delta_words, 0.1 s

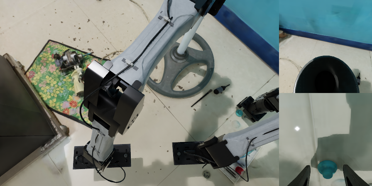R 529 828 139, 1 100 0, 61 -1 -79, 58. L 216 393 419, 48 58 66, 81 0 -59, 46. Camera 846, 1 96 27, 100 -1 0

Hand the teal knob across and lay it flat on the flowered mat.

R left 7 down 17 near 5 tipnear 1 tipleft 1 open 1 L right 1 up 3 near 1 tipaway 0 close 6
